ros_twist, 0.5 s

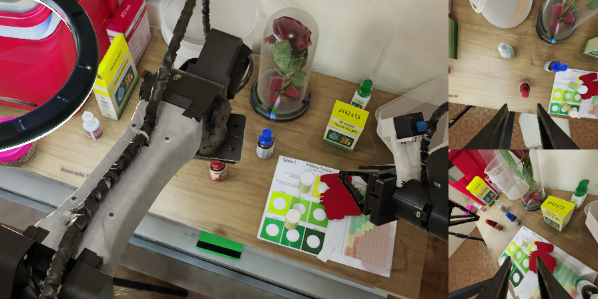R 306 -135 112, 71 43 -55, 22 -88 -42, 38. L 387 66 119, 29 -12 -95, -32 -95 2, 45. Camera 40 107 777, 45 -8 -89, -17 -99 0

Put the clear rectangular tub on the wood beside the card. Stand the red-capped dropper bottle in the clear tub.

right_twist: {linear: {x: 0.059, y: -0.155, z: 0.025}, angular: {x: -0.03, y: 0.56, z: -1.06}}
right_gripper: {position: 0.045}
left_twist: {linear: {x: 0.015, y: -0.010, z: -0.008}, angular: {x: 0.00, y: -0.01, z: 0.01}}
left_gripper: {position: 0.046}
